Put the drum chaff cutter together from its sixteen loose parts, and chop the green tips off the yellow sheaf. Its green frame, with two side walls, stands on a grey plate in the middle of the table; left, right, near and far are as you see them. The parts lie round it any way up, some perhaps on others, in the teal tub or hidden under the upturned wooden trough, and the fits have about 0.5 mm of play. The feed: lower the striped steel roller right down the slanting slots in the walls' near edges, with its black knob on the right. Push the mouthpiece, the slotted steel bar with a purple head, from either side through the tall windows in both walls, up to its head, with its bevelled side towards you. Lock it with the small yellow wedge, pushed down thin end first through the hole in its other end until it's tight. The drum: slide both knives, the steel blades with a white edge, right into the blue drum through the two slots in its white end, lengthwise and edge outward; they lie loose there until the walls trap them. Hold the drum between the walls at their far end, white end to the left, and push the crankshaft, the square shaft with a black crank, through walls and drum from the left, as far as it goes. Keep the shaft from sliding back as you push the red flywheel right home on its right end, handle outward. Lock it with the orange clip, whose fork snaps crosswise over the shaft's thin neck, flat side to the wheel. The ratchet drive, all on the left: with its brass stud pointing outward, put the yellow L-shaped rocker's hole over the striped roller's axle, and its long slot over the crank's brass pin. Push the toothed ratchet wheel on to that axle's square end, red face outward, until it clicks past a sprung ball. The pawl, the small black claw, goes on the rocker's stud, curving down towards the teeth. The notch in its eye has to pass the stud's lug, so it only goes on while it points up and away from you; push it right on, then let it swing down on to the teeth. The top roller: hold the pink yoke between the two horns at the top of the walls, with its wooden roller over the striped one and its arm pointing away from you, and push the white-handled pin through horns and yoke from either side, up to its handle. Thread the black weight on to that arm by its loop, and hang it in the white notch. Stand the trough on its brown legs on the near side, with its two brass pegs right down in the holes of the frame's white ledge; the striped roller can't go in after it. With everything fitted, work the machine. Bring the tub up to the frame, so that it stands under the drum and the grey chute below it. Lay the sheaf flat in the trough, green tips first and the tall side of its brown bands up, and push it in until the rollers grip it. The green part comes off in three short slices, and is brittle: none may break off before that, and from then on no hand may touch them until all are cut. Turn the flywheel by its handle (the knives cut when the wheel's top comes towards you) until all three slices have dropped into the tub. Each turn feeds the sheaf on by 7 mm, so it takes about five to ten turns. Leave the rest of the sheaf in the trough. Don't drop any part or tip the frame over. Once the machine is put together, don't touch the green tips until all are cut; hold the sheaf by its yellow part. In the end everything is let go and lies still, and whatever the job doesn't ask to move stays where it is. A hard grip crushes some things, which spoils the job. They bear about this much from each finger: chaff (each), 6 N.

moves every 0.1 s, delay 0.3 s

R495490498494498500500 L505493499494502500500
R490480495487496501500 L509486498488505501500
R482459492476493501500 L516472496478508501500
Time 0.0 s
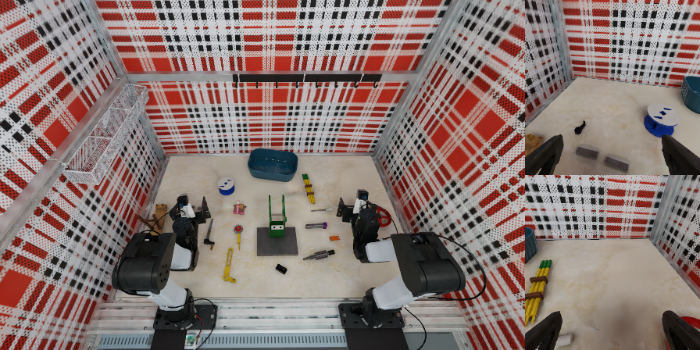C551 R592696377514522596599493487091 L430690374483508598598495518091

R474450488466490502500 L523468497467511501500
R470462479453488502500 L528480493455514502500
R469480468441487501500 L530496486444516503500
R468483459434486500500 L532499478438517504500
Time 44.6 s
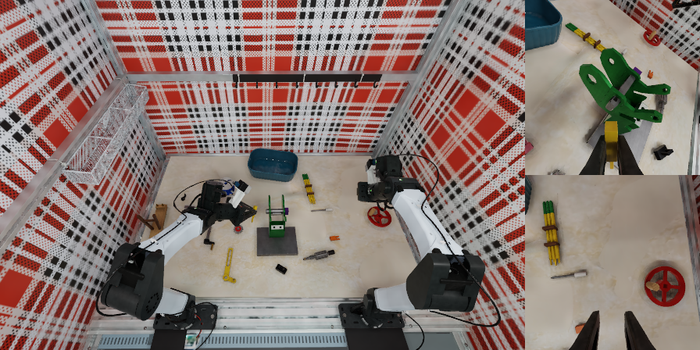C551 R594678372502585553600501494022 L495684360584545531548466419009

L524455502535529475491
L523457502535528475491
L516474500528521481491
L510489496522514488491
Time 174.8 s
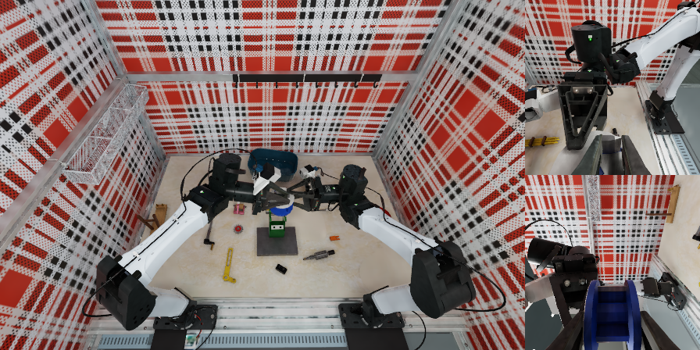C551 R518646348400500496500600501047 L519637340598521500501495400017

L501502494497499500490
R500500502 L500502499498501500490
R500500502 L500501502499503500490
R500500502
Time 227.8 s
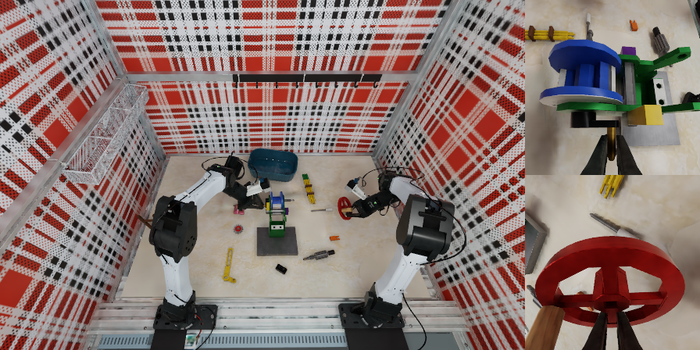C551 R581706367436576510563544564008 L500693367571570495503489401008

R446485515528476530493 L514493497503504496493
R447486513527477531493 L514493497503504496493
R448483513528477531493 L514493497503504496493
R449479515529478532493 L514493497503504496493
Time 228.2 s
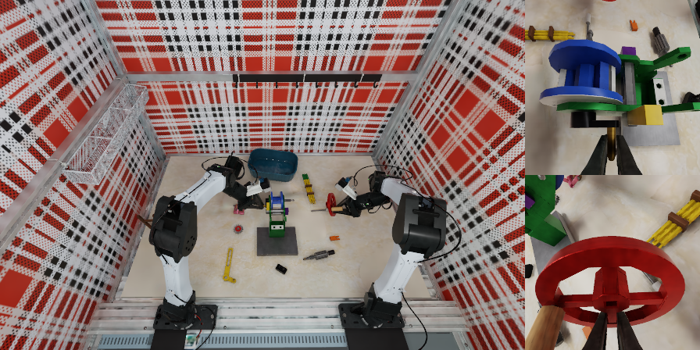C551 R567704369419558507535538585008 L500693367571570495503489401008

R451478513525482529493 L514493497503504496493
R453479510520486525493 L514493497503504496493
R457481505513492519493 L514493497503504496493
R462483506508497515493 L514493497503504496493
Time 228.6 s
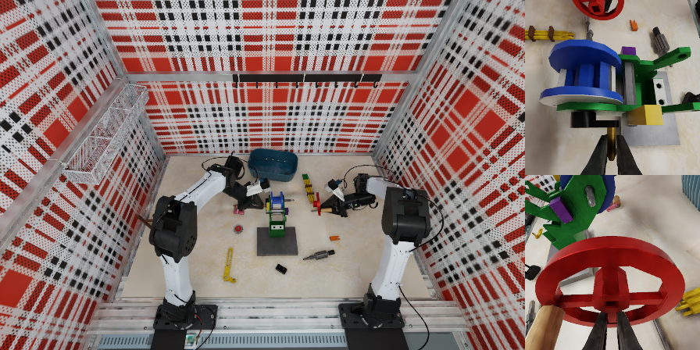C551 R553703372408539497507522597008 L500693367571570495503489401008

R470486507505500512493 L514493497503504496493
R476486507503501511493 L514493497503504496493
R484480509504502510493 L514493497503504496493
R489478509504501510493 L514493497503504496493
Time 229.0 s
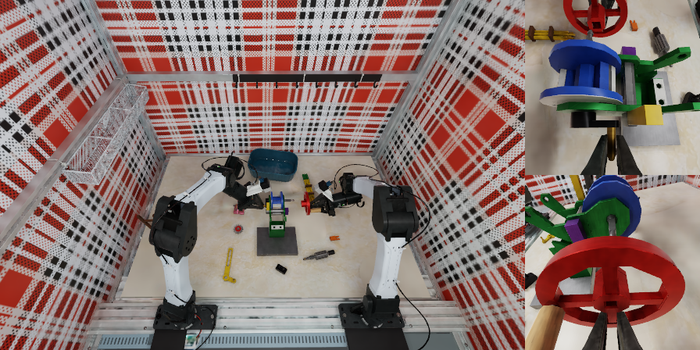C551 R543704371406533493499517599008 L500693367571570495503489401008

R493478506504501509493 L514493497503504496493
R494479505503500509493 L514493497503504496493
R494480504503500509493 L514493497503504496493
R494480503503499509493 L514493497503504496493
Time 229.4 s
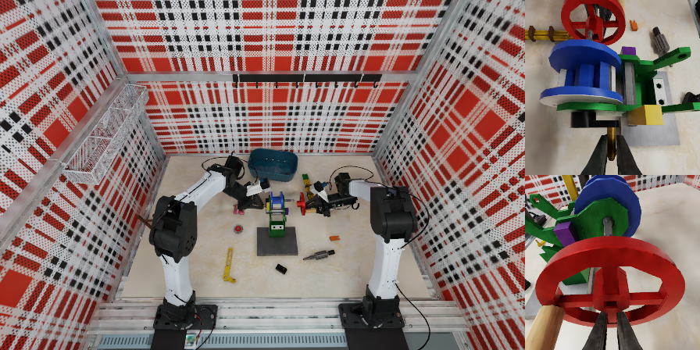C551 R541704372406533495500516599008 L500693367571570495503489401008

R494482502503499508493 L514493497503504496493
R495485502503499507493 L514493497503504496493
R496489502503499505493 L514493497503504496493
R498493502502500503493 L514493497503504496493
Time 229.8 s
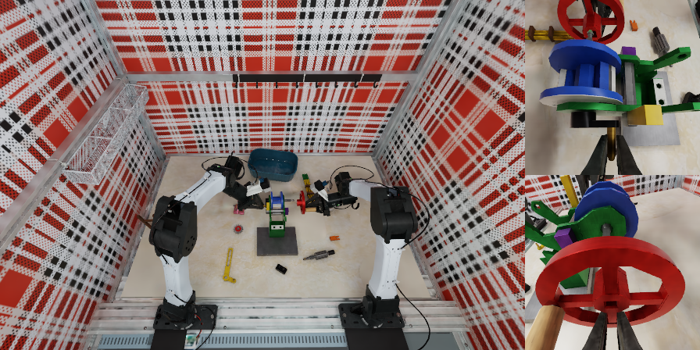C551 R541702373404529495500516599008 L500693367571570495503489401008

R499497502 L514494497503504496493
L514493497503504496493
L514494497503504496493
R501502500 L514493497503504496493
